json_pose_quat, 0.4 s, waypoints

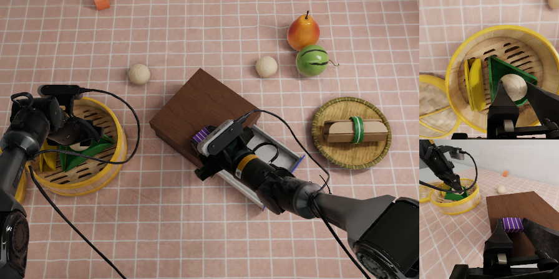R 363 17 101, 67 57 -47, 64 -77 -2, 43. L 394 292 68, 21 0 -98, -8 -100 -1, 41. Camera 16 7 941, 38 0 -93, -5 -100 -2
{"right": {"position": [0.363, 0.017, 0.101], "rotation": [0.182, -0.808, -0.289, -0.479], "gripper": 0.043}, "left": {"position": [0.394, 0.292, 0.068], "rotation": [0.003, -0.994, 0.041, -0.105], "gripper": 0.041}}

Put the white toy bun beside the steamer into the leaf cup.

{"right": {"position": [0.363, 0.017, 0.098], "rotation": [0.182, -0.811, -0.288, -0.475], "gripper": 0.062}, "left": {"position": [0.394, 0.290, 0.059], "rotation": [-0.002, -0.994, 0.041, -0.104], "gripper": 0.054}}
